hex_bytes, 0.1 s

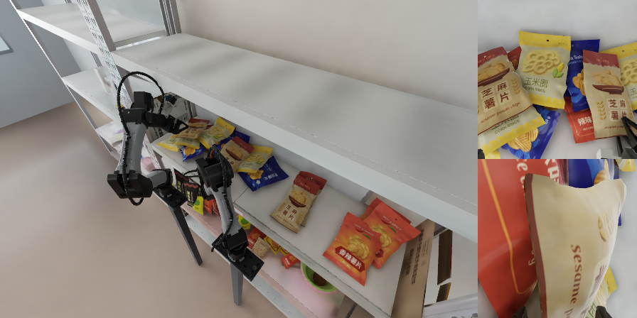R -85 811 703, 36 32 88, 31 -93 21, 46. L -275 539 753, 53 55 64, 77 -1 -63, 93. Camera 846, 0 72 69, 100 0 0

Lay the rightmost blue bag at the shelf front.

7FB7FE800800800800825800800800800800800000
